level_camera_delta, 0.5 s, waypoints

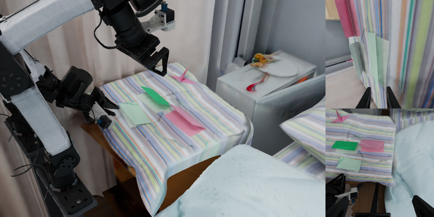R -30 406 719, 35 89 30, 63 1 -77, 95. L -165 672 874, 72 57 39, -51 82 -24, 25. Camera 716, 0 61 80, 100 0 0

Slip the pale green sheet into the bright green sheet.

L531515512500501496499
